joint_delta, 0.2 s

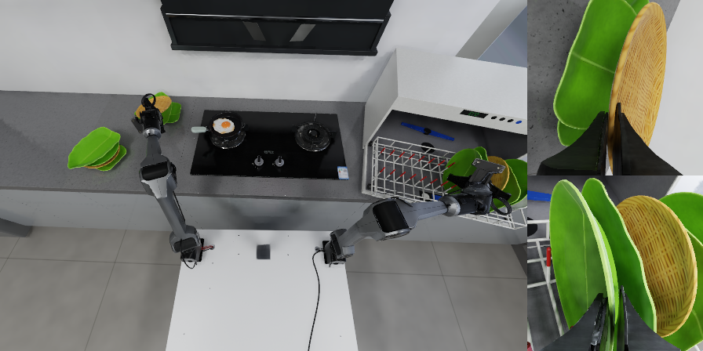R joints -79 92 -83 44 38 -70, 183 -730 201, 56 -67 -48, -62 -73 30, 7. L joints 19 120 -110 6 36 -105, 549 508 107, 68 35 -64, 55 33 77, 5. Camera -177 6 865, 48 0 -88, 1 -100 1

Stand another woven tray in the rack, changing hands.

R502502497497512502493 L500477515510485494495
